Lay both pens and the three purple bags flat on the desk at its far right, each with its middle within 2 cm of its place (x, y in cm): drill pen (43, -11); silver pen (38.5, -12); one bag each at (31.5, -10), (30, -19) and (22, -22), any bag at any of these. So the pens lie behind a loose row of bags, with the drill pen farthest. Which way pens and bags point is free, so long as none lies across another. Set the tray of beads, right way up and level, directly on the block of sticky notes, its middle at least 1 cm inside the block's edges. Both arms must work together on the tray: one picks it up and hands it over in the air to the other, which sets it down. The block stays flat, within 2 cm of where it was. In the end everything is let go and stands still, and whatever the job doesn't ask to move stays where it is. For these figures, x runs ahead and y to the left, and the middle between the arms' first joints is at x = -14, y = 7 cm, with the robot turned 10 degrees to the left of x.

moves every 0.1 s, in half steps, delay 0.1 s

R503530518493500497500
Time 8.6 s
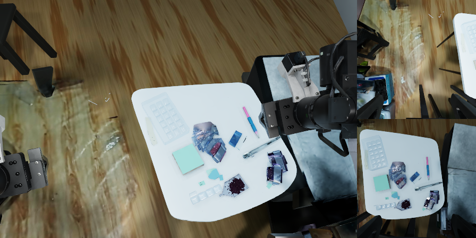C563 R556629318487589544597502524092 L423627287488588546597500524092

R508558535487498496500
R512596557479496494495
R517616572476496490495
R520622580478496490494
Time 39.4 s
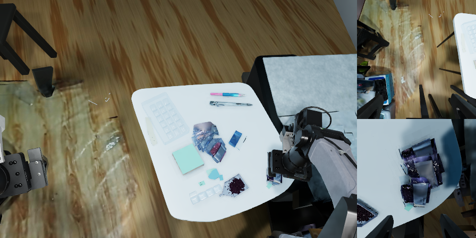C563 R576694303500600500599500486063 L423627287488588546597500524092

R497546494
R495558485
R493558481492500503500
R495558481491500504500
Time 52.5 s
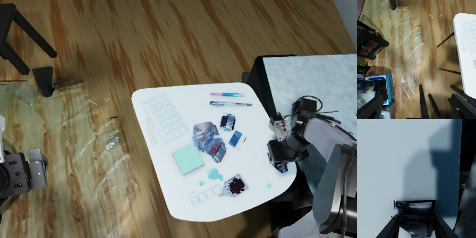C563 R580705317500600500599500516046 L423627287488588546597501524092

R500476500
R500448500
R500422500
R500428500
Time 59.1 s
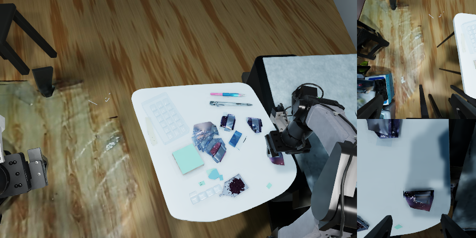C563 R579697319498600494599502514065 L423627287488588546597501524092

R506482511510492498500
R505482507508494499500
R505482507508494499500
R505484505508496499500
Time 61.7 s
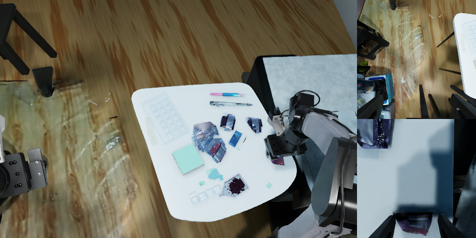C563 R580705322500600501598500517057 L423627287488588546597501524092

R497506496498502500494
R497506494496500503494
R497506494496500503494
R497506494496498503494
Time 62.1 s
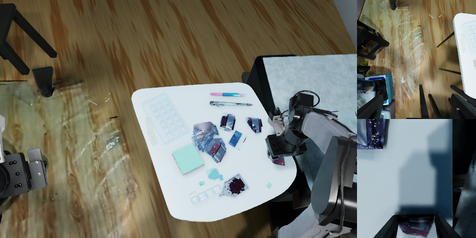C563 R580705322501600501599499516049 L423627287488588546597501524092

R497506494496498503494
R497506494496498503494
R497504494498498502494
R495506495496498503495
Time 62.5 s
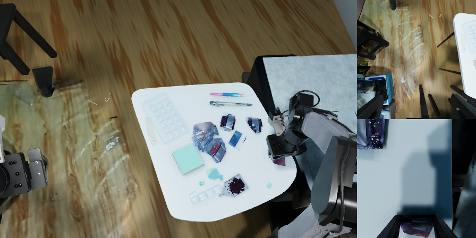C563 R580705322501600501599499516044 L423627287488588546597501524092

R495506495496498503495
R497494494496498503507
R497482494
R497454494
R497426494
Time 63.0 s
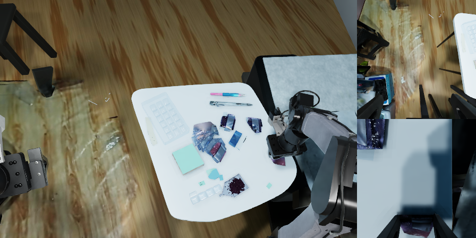C563 R580705321501600500599499516044 L423627287488588546597501524092

R498428498
R499436504
R498450500
R498456502
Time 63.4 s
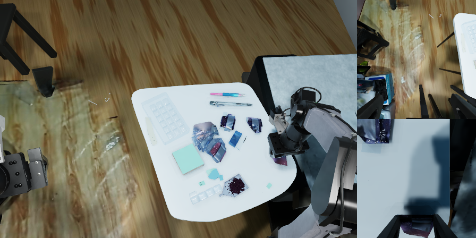C563 R580702320500600496599501516044 L423627287488588546597501524092

R499456506508500499500
R499456508508500499500
R500462510508500499500
R499474508506500499500
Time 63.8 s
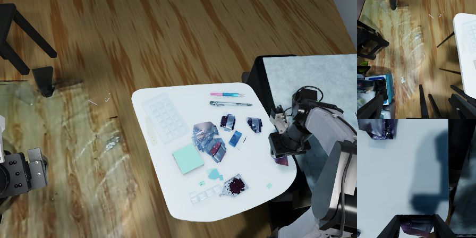C563 R580698320500600498599500516044 L423627287488588546597501524092

R498492502
R497502496
hold
hold
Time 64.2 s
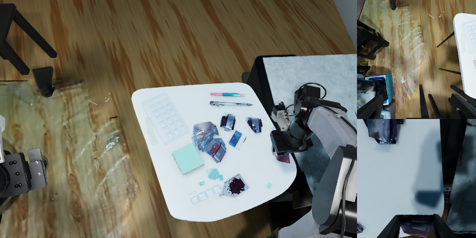C563 R580696321500600499599500516044 L423627287488588546597501524092

hold
R487502521
R476502539500504500500
R471512554
R471532554498508502500
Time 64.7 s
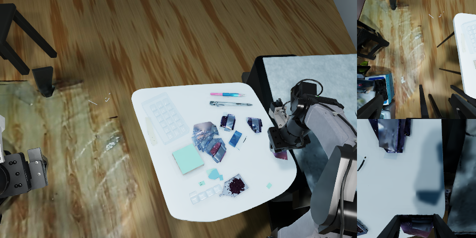C563 R577694325501600501599499517044 L423627287488588546597501524092

R481550530494508503500
R489556518494508501500
R497550519
R502548520
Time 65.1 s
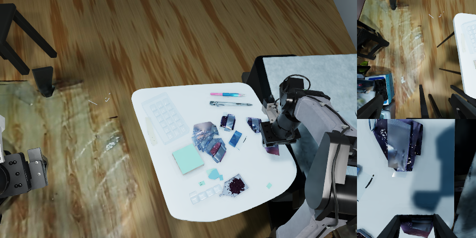C563 R574699328500600498599500514044 L423627287488588546597501524092

R503542518
R504540513
R504538509
R503538506
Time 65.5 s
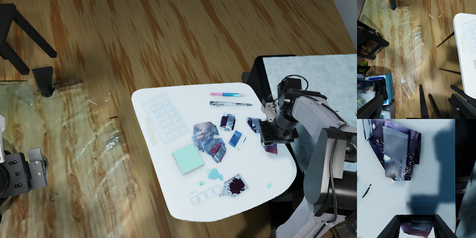C563 R574701330500600499599500513044 L423627287488588546597501524092

R503536504
R502534502
R502532500
R502532500
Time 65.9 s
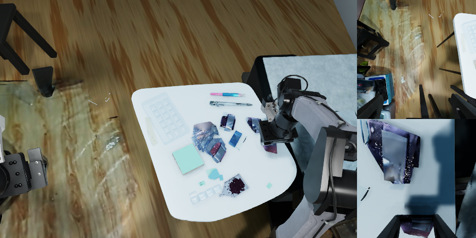C563 R574701331500600500599500513044 L423627287488588546597501524092

R502532500
R502528498
R502518498
R502506502
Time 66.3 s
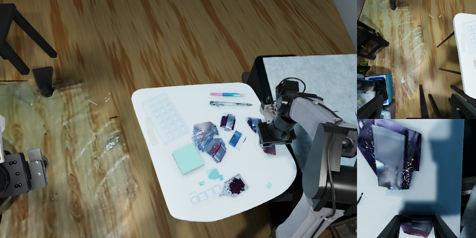C563 R574705330500600498599500513044 L423627287488588546597501524092

hold
hold
hold
hold
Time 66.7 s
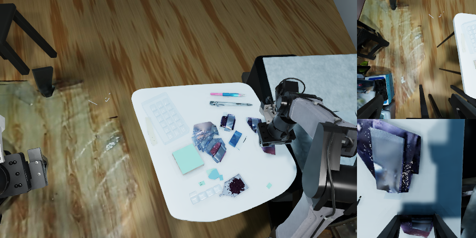C563 R574705331500600499599500513044 L423627287488588546597501524092

R500500498500500500514
R500500498500500500514
R500500498500500500509
hold
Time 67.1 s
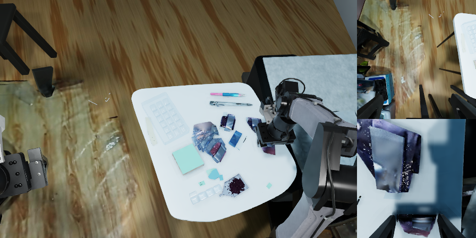C563 R574705331500600499599500513057 L423627287488588546597501524092

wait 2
R500494500
R500490500
R500468500
R500448500
R487426482498516500500
R474406466496532503500
R453414439494562503514
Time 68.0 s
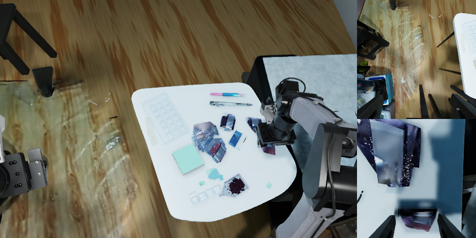C563 R573703329500600497600500509057 L423627287488588546597501524092

R434434416491586506514
R422466392483606509517
R417486377478616512510
R421490384478618512507
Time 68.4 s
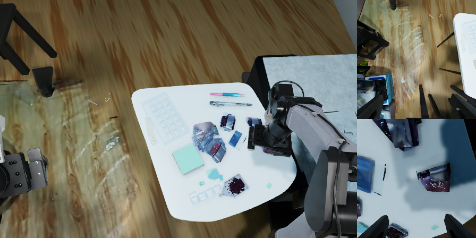C563 R564696318497600495596501472077 L423627287488588546597501524092

R425486396482618511500
R434482416485604509500
R445484430487590508500
R464484458491562506500
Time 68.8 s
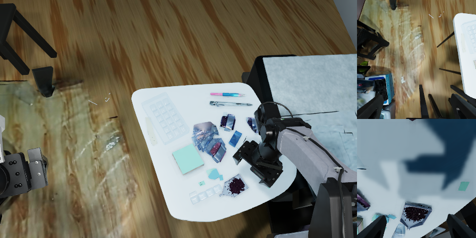C563 R553696303489599491570501428081 L423627287488588546597501524092

R479486475495538505500
R490484490496520503500
R494486491498510502500
R494486491
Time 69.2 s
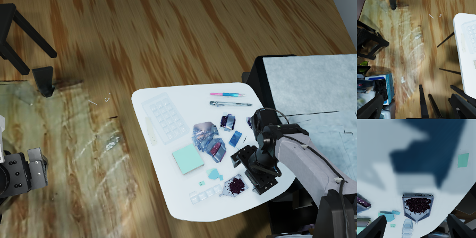C563 R550696300486599490554499416081 L423627287488588546597501524092

R494486491
R496488491
R498492490
R500496490
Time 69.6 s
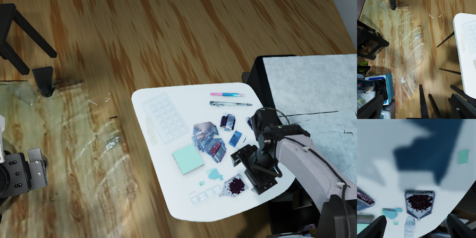C563 R549695300485599492552501415081 L423627287488588546597501524092

R501498492
R499498496
hold
hold
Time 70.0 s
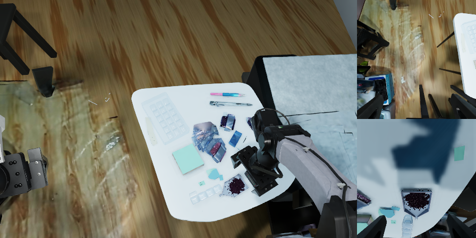C563 R549694299485598490552499415081 L423627287488588546597501524092

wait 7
R500516500
R497532496502502500500
R497546492
R495552497
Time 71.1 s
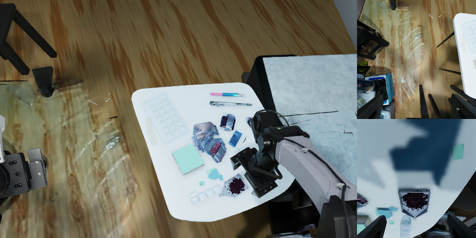C563 R549696297485598489553498415081 L423627287488588546597501524092

R495548509504504501500
R497544515506502501500
R497542515
R498538513
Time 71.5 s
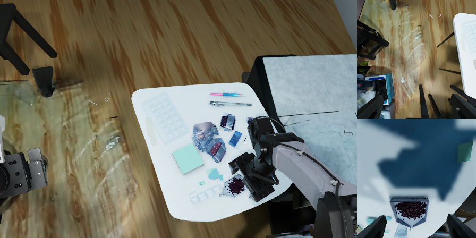C563 R549701296485598489552498415081 L423627287488588546597501524092

R497532515
R497528517
R498524513502502500495
R498520511500502500495
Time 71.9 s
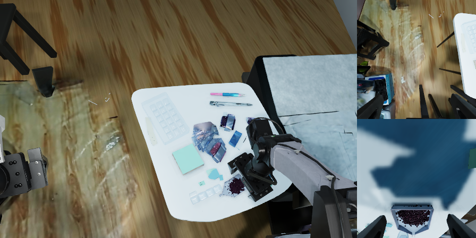C563 R549703297485598490552499415081 L423627287488588546597501524092

R499518508500502500494
R499518508500502500494
R499516508502502500494
R499516508502502500494
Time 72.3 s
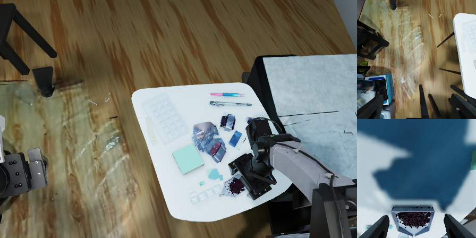C563 R549704297485598490552499415073 L423627287488588546597501524092

R499514506502502500494
R500510502500502500494
R500506500500500500494
R500504500500500500494
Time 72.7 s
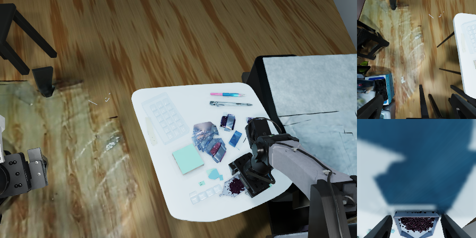C563 R548705298485598490551499414065 L423627287488588546597501524092

R500504500500500500494
R500504502500500500494
R500504502500500500494
R498504502500500500494
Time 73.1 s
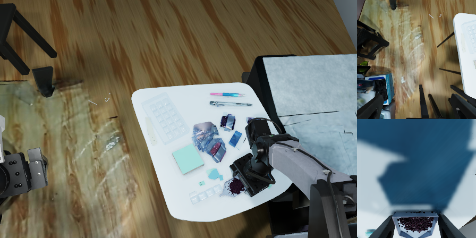C563 R549705298485598490551499414057 L423627287488588546597501524092

R500504502500500500494
R500504500500500500494
R500504500500500500495
R500504500500500500495
